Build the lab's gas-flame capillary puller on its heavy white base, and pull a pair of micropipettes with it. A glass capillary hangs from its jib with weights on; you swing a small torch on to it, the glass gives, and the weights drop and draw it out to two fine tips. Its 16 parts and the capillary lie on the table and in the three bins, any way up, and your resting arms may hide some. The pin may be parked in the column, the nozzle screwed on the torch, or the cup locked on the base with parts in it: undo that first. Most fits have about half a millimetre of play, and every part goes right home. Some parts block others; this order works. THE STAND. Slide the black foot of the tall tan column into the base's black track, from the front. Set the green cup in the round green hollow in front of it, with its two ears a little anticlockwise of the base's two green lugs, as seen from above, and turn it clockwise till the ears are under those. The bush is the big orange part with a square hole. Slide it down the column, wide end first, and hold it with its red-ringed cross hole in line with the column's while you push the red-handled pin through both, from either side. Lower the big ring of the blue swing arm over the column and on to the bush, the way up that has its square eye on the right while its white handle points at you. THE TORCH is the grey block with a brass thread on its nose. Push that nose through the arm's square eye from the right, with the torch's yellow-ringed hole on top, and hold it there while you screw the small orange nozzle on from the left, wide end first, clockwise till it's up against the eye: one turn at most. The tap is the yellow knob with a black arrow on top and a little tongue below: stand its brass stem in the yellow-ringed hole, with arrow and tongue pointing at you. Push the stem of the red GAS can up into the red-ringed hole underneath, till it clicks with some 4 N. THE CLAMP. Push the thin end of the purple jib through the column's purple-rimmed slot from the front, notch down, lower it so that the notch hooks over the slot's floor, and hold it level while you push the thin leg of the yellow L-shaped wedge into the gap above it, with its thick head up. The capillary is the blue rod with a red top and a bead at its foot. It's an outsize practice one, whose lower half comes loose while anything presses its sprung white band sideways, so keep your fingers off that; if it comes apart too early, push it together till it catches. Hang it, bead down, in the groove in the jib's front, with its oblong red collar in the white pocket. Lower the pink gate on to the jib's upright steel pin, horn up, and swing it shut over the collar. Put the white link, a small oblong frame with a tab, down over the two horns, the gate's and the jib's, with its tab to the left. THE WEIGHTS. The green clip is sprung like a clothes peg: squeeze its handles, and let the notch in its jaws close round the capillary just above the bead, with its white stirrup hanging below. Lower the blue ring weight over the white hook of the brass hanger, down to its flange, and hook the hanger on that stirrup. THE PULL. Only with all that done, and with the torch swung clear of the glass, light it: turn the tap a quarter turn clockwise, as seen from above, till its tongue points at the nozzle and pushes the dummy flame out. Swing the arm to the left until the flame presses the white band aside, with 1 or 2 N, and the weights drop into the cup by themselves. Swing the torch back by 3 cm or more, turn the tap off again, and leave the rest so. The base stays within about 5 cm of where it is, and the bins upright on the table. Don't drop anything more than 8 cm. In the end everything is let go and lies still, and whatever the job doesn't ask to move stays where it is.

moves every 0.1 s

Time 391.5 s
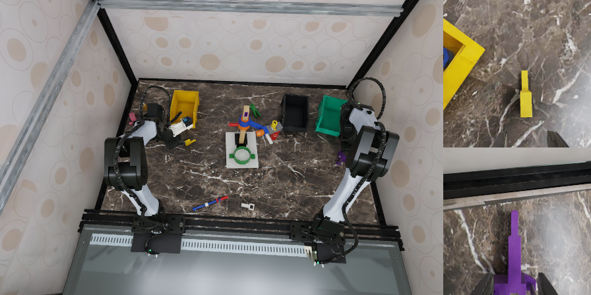C562 R632734359539588474479481404038 L452734377543586526550502413036

R506510501 L507510506
R507511501 L507512505
R508511502 L508512503
R508511503503499499500 L508512502
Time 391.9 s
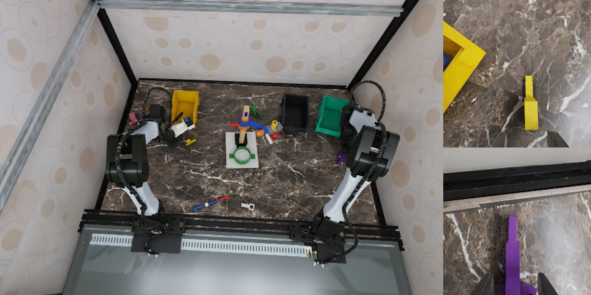C562 R633737358539588474479481404038 L454737378544586527550502414036

R508514503503499499500 L507511502
R509515503503499499500 L507511502
R509511504503500499500 L505509501
R508509502 L505508501
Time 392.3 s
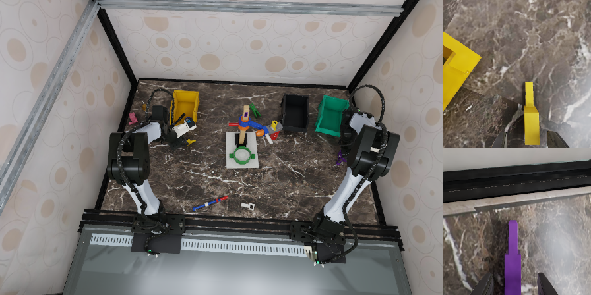C562 R635741357539588474479481404038 L455740379544586528550502414036

R507508502 L504507501
R506508500502500499500 L504507500
R505506501 L504507499
R505504502 L505508498499501501500
